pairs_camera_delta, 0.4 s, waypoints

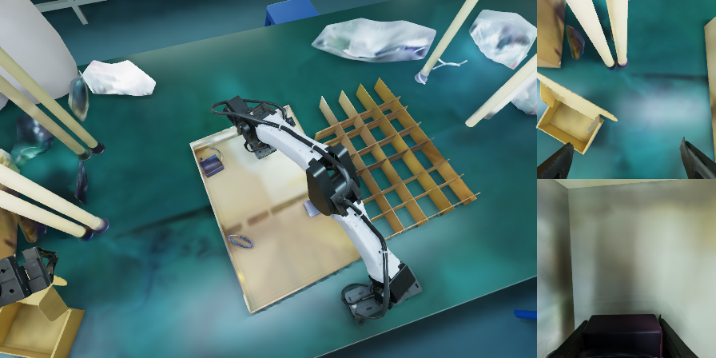R -18 -119 924, 13 3 99, 44 89 -8, 60. L -418 152 479, -16 -5 99, 94 -33 14, 92. Camera 819, 0 -42 -91

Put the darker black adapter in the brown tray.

R: position x=+1 y=+3 z=+0 rotation rx=-0.4 ry=+0.0 rz=-0.3 grip=+32 | L: position x=+0 y=+0 z=+0 rotation rx=+0.1 ry=+0.0 rz=+0.0
